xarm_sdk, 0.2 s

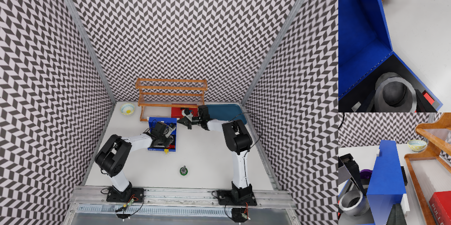R 438 4 121, 10 96 -25, 99 -10 -1, 0. L 336 70 62, 45 -43 -78, -69 -73 1, 51. Camera -139 46 908, 64 3 -77, 3 -100 -1
right.set_servo_cartesian([438.0, 4.2, 121.1, -178.6, -75.7, 82.7])
right.set_gripper_position(0)
left.set_servo_cartesian([336.2, 69.8, 61.9, 179.2, -38.5, -42.9])
left.set_gripper_position(461)

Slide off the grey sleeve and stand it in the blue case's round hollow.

right.set_servo_cartesian([438.0, 4.1, 120.8, -178.2, -75.7, 82.3])
left.set_servo_cartesian([342.0, 70.7, 65.1, 179.6, -39.6, -42.1])
left.set_gripper_position(349)
